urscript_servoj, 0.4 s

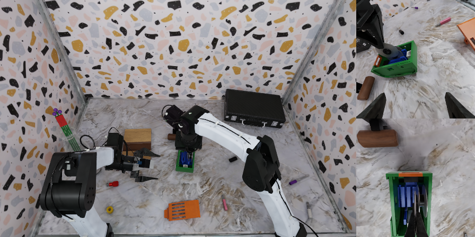R joints 48 132 124 -75 12 52, 356 13 111, 24 -7 -97, -13 -99 4, 2. L joints -1 97 45 -26 65 101, 281 147 81, 8 -91 -41, -92 9 -38, 84. Camera -136 88 848, 66 -4 -75, -2 -100 3
servoj([0.8312, 2.2988, 2.1626, -1.3114, 0.2089, 0.9121]) # right
rq_move(250) # right
servoj([-0.0235, 1.6959, 0.7825, -0.4531, 1.1271, 1.7608]) # left
rq_move(38) # left

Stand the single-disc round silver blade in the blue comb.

servoj([0.8274, 2.2530, 2.0815, -1.2225, 0.1829, 0.9247]) # right
rq_move(255) # right
servoj([-0.0235, 1.6959, 0.7823, -0.4531, 1.1279, 1.7604]) # left
rq_move(36) # left
